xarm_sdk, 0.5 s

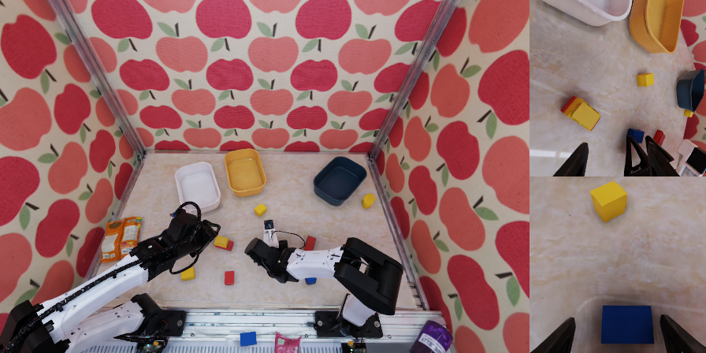R 246 -59 39, 68 9 -73, 14 -99 0, 79. L 247 133 140, 62 -38 -69, 36 -64 68, 55. Camera -115 -41 894, 63 0 -78, 0 -100 1
right.set_servo_cartesian([246.0, -59.3, 39.4, -180.0, -43.4, 7.7])
right.set_gripper_position(709)
left.set_servo_cartesian([247.5, 132.6, 140.0, 135.3, -15.1, 43.5])
left.set_gripper_position(498)

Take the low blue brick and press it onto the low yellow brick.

right.set_servo_cartesian([249.5, -65.8, 17.0, -181.4, -43.7, 7.0])
right.set_gripper_position(683)
left.set_servo_cartesian([247.2, 132.9, 139.6, 135.4, -15.1, 43.5])
left.set_gripper_position(507)
